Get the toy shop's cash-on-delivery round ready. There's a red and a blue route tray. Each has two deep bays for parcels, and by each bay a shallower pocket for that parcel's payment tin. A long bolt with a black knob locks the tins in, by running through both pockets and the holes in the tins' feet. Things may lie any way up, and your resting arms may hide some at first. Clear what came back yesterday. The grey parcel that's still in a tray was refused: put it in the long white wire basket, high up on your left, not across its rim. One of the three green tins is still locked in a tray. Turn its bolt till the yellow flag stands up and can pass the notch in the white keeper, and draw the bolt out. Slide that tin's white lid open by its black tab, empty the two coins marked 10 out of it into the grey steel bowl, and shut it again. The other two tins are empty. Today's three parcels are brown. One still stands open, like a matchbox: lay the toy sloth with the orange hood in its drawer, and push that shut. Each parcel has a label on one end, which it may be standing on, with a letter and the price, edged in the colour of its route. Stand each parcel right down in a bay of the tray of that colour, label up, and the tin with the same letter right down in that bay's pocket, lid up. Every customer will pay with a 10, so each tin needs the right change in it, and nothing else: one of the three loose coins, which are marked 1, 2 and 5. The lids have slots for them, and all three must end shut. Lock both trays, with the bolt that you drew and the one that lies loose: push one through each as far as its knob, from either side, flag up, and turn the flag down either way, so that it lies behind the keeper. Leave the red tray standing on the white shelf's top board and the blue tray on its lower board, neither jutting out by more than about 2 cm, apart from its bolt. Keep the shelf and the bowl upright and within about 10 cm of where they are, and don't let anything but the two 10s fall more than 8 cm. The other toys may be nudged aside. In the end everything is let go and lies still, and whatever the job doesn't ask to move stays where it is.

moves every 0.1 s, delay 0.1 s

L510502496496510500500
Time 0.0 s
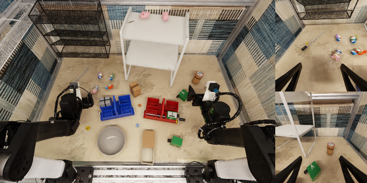C559 R576649348496508600600503503094 L420668348482545588598511515094

L520505492493519499500
L529496485492532498500
L535485480493542497500
L537477476495548497500
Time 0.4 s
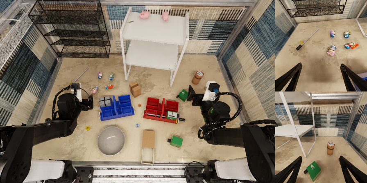C559 R576649348496508600600503503094 L424667345500551586599508494094

L540474474496553496500
L540474475498554496500
L539474473499554496500
L538479469499554496500
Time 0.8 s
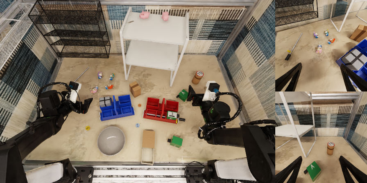C559 R576649348496508600600503503094 L430659340538553576588504452094

L537483467499553495500
L534490466497552494476
L533494464496550493476
L529496468496546493487
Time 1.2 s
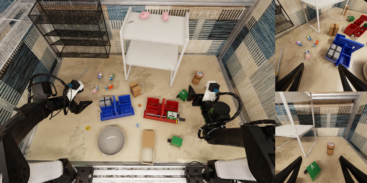C559 R576649348496508600600503503094 L437656336569554548556503417071

L525497471497542493500
L520497481497530493500
L516496489498520493500
L514492490498512493500
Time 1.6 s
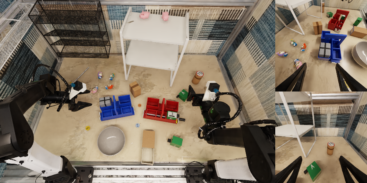C559 R576649348496508600600503503094 L440658334580555523526501404070

L512490492498507493500
L510490492498504493500
L509491493497502493500
L508491494497502493500
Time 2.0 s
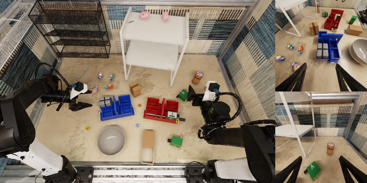C559 R576649348496508600600503503094 L441658334581555519522502402070

L508491494497501493500
L507492495497501493500
L505495496497500495500
L503497498498500497500
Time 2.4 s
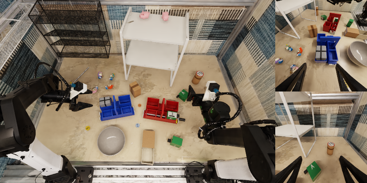C559 R576649348496508600600503503094 L442656333584551517521499402070

hold
hold
hold
hold
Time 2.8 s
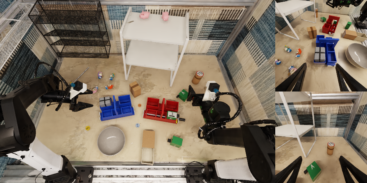C559 R576649348496508600600503503094 L443655332585550517521498402070

hold
L500502502
L500504503501500501500
L500506505
L500509506502499502500
L501511506
L501512506
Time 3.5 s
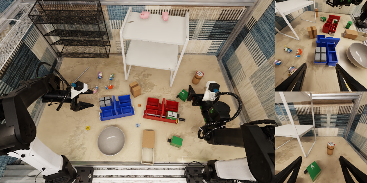C559 R576649348496508600600503503094 L443656334585550517520500402070

L503515504
L505517503499498501500
L508517502
L509516502
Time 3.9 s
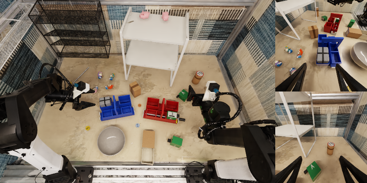C559 R576649348496508600600503503094 L445659335584550518520501402070

L510514504
L510514504
L510515504
L510515504
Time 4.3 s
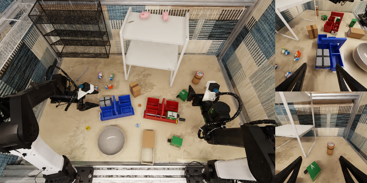C559 R576649348496508600600503503094 L449662336585550518520501402070

L510515504
L510516504
L509516503
L508515503
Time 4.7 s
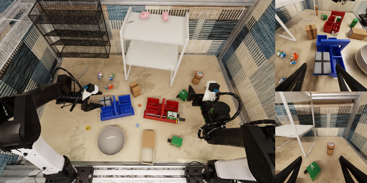C559 R576649348496508600600503503094 L453665336585550517520500402070

L504513502
L503512502
L503512502
L503511501
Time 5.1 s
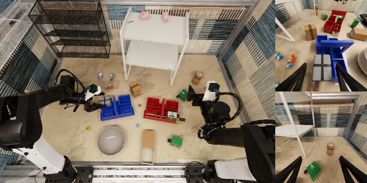C559 R576649348496508600600503503094 L455667337585550518520500402070

L503511500
L502511500499498502500
L501511499
L500511499
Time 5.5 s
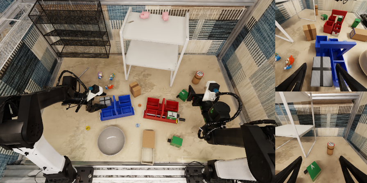C559 R576649348496508600600503503094 L457668337585549517520499402070

L499510499
L498509499
L498508500
L498508499
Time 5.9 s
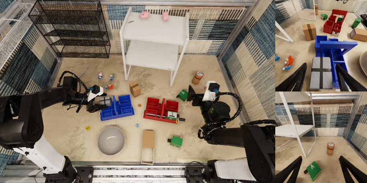C559 R576649348496508600600503503094 L458669337585549518521499402070

L498507500
L498505500
L498503501
hold
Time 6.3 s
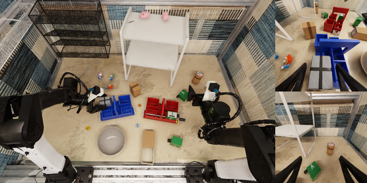C559 R576649348496508600600503503094 L457670336584551518522499402070

hold
hold
hold
hold
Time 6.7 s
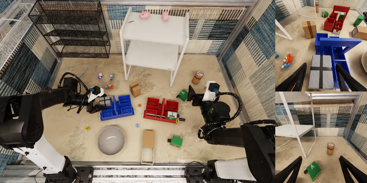C559 R576649348496508600600503503094 L457671337584551519522499402070

L500500500500501500464
L501500500500501500464
L500499500499501500482
L500499500500501500492
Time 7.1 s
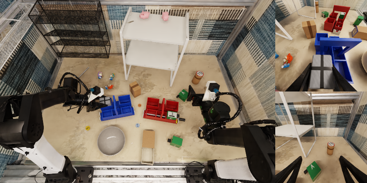C559 R576649348496508600600503503094 L457671337584551519522499402043

L500499500500501500492
L500499500500501500492
L500496498498500500490
L501493496497500500490
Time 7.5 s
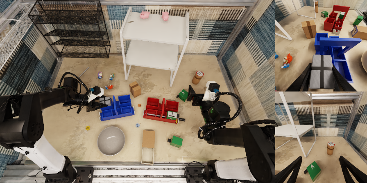C559 R576649348496508600600503503094 L457671336584551518521499402043

L501484495497500499490
L501475495497500499490
L501464496
L501455497
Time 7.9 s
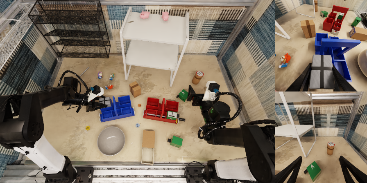C559 R576649348496508600600503503094 L457669335584553515521494402043

L501449498
L501448499
L497449500502496498490
L492449501502493498490
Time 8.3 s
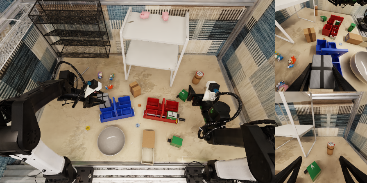C559 R576649348496508600600503503094 L457658336584553515521494402043

L480440501502485497490
L468431503503479496490
L456424505505472495490
L452420505506470495490
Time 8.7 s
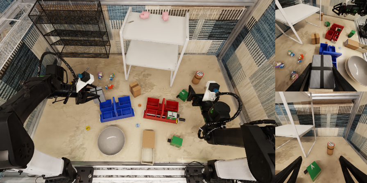C559 R576649348496508600600503503094 L448640337580551531538496408043

L450421504506468495490
L449422504506468495490
L447425503506467495490
L445426503507466495490
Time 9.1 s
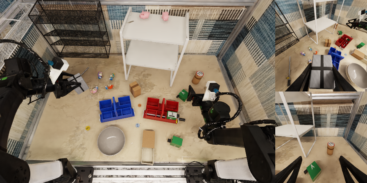C559 R576649348496508600600503503094 L431618338567546558566499425043

L443427503507465496490
L441425503508464497490
L439424503510462498490
L437423501511461498490
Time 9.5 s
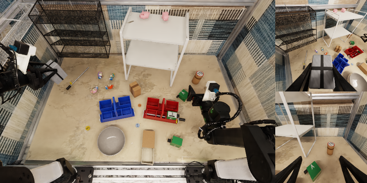C559 R576649348496508600600503503094 L413600340544542579588496453043

L435423500512460499490
L432421499512460500490
L433425499513461501490
L433433500512462501490
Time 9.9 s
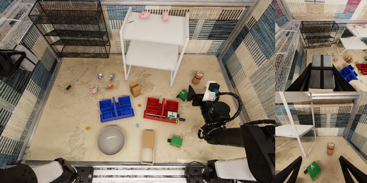C559 R576649348496508600600503503094 L396582339515537592599497485043

L448451500511471501490
L462459500510479503490
L477469498509487504490
L486470498509492505490
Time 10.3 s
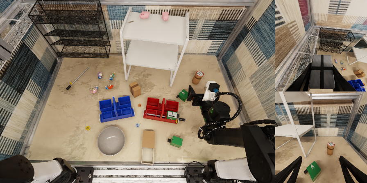C559 R576649348496508600600503503094 L382573341491535593599496511043

L491473496509494506490
L493473497509495506490
L493474497509496506490
L494473497509496506490
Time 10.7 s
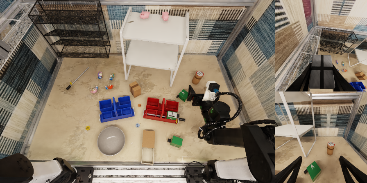C559 R576649348496508600600503503094 L381573340489535593599495513043

L495474497509497506490
L498476498508498506490
L500480498506499505490
L502485497505500504490
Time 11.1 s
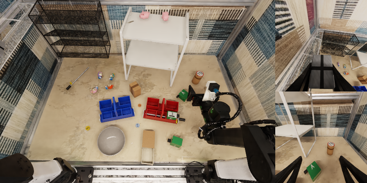C559 R576649348496508600600503503094 L379569341485530594599497516043

L503490497503500503490
L502496498
L500502500
L499506502
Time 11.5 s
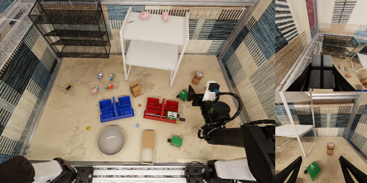C559 R576649348496508600600503503094 L380564339484525595599500516043

L499507503
L499507502
L499507502
L499507502
L499506502
L499506502
L499507502
L496507503498502499490
L493506503499503499490
L483506502499503499490
L475504501500503500490
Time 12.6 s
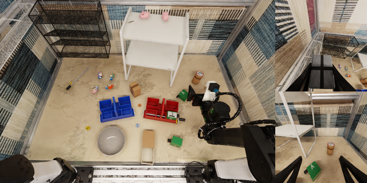C559 R576649348496508600600503503094 L377567340485528595599498516043

L470502500500503501490
L470498500501503502490
L478493499502503503490
L485492499502503502490
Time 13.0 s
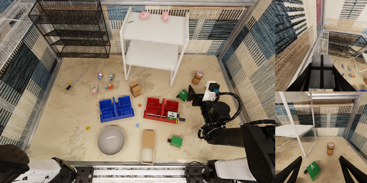C559 R576649348496508600600503503094 L364572340483530594598496519043

L496490499502503503490
L502489499502503503490
L504490499503503503490
L504491499504503504490
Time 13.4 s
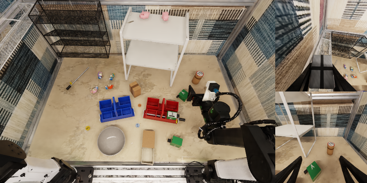C559 R576649348496508600600503503094 L362572340483530594598497519043

L504497500504503504490
L503503499504503504490
L505506497504502504490
L507502496505502505490
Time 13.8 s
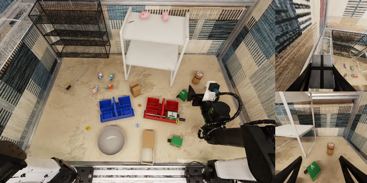C559 R576649348496508600600503503094 L360578342484531594598495518043

L508492495505502506490
L508489495506502507490
L508490495505502506490
L508495495504502505490
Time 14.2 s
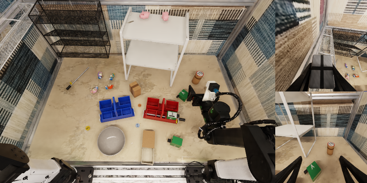C559 R576649348496508600600503503094 L361582341484530594598496518043

L507491496504502505490
L507490496504502504490
L507490496504502504490
L508494496503502503490
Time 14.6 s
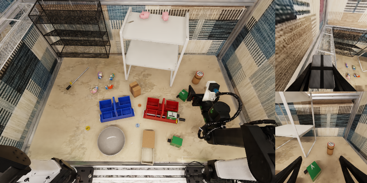C559 R576649348496508600600503503094 L361584341484530594598497518043

L507494496503502503490
L507496496502502502490
L507499496501502501490
L507499496
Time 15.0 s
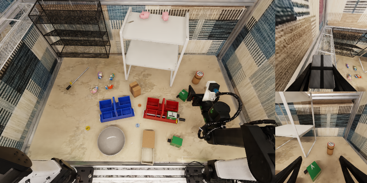C559 R576649348496508600600503503094 L361584341483528595598499518043

L507499496
L507499496
L507499496
L506499497
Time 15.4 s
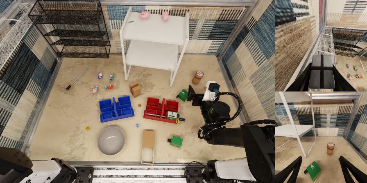C559 R576649348496508600600503503094 L362584341484527595599499517043

L504499497
L503499498
L502499498
hold
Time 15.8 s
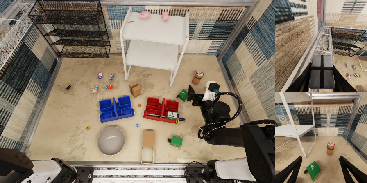C559 R576649348496508600600503503094 L363584340485528595599498516043

hold
hold
hold
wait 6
R502510500494504508500 L500498500500500500514
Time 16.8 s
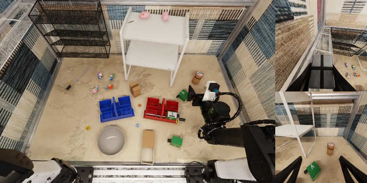C559 R576649348496508600600503503094 L363584340485528595599498516043

R504519500489509515500 L500498500500500500513
R502527499483514526500 L503499496499501499510
R500527498480519534500 L505500492498502498500
R496523495480523539500 L509493479498502498500
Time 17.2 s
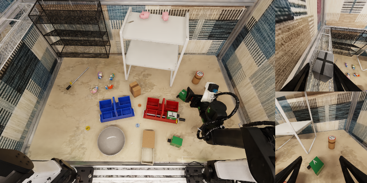C559 R574656348500522597598522495094 L363584339486528595599498516055

R495523490478525542500 L511487469498503498500
R493526481477524543500 L510480465499501499500
R493527475476524543500 L509476466500501501500
R491527466475524543500 L514486477497500501500
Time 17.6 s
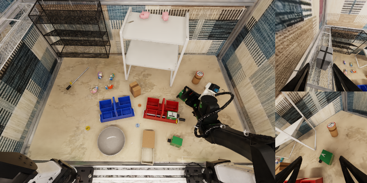C559 R570659345504539592582552474094 L364580330484529594598497518055

R490525461475525542500 L518498486495500499500
R490523453475525542460 L534511493490500498500
R491523447474524541460 L546519495486498498500
R491523438474523541460 L559526496483498499500
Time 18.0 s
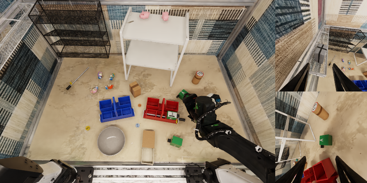C559 R565664335500559581547571448065 L371577324484532593598498518055

R489524431473521541477 L562534493482496499500
R490526427474518538488 L559541492481493498500
R493530424473516535500 L554544494480491497500
R497524441480511525500 L552544496481490497500
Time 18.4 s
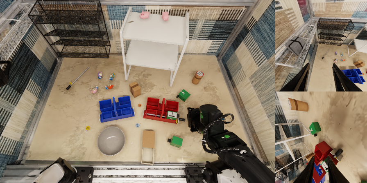C559 R562665315485570570501571430033 L401584324489546588599503511055

R500515460488507517500 L549543497482489497500
R502512476492504508500 L550544497482490497500
R502514485492503503500 L552542498483490498500
R502513489493501501500 L555542500484491499500
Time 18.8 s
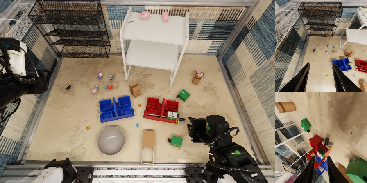C559 R561666308479570568487567427033 L426594323497559581600502503055

R502511492494501500500 L558543502483492500500
R502510493495500499500 L560546504482493501474
R502509493496500499500 L562545503483495501474
R502508494496500499500 L563540501485496501486
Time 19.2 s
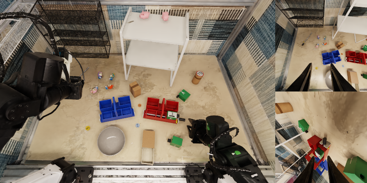C559 R561667307478572566486565425033 L451608322502573568600501496030

R502506496 L565535500486497501500
R501502499 L566534500487498501500
L567537500486498502500
L566540498485499503500
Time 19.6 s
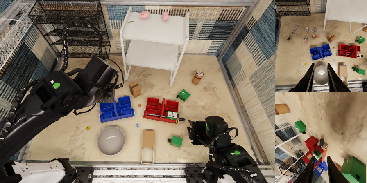C559 R562669305479574564486563423033 L476620322505583556600500492029

L568541496484500503500
L567543494484501504500
L566545492483502505500
L564547490483503506500
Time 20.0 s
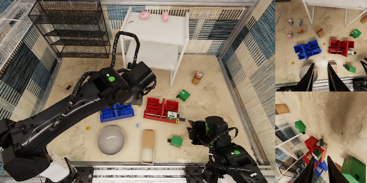C559 R562669305479574564486563423033 L500631323506590543599499488029

L562549489482503506500
L557551489483503507500
L553552489484502507500
L539544492489502507500
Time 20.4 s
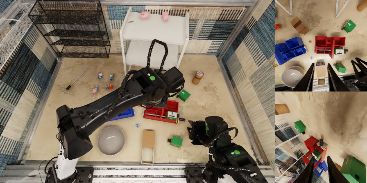C559 R562669305479574564486563423033 L520642323509594532599496485029

L527537493492501507500
L509525492495500507500
L499516492496500507500
L492514490496500508500
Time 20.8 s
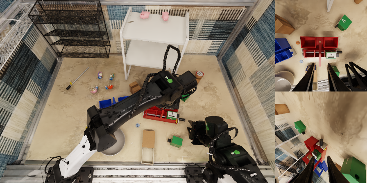C559 R562669305479574564486563423033 L531650324510596526598494483029

L492513491497500507500
L494513492498500507500
L494513493498500507500
L494512494498500506500
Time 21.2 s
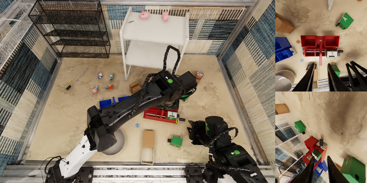C559 R562669305479574564487563423033 L531651322508596525598496483029

L495511496499500506500
L496508499500499504500
L497506501500499503500
L499502501
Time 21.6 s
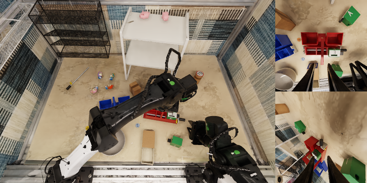C559 R562669305479574564487563423033 L530653321504597524599500483029

hold
L501497502
L501497502
L501498501
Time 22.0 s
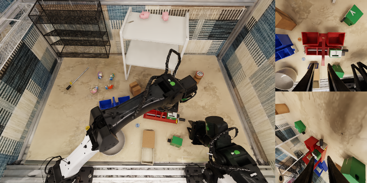C559 R562669305479574564487563423033 L529653321503597524599501483029

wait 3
R499499502 L503502502501500499500
R499498503501500501500 L505503504501500498500
R499499506 L508509506502500497500
R499500508 L510514507502500497500
